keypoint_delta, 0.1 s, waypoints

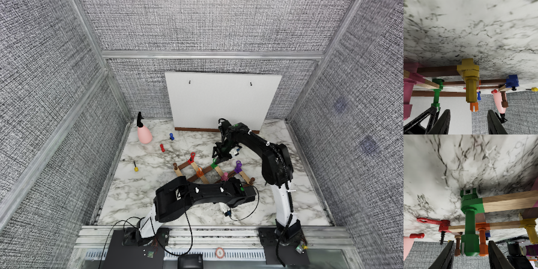R 77 804 481, -48 86 -17, 33 -1 -94, 40. L 60 803 323, -32 75 57, -89 -3 -46, 43. Camera 886, 0 77 64, 100 0 0

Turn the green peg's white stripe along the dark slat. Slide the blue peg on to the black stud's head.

R501501502497500502500498493 L476443532504518471493498501
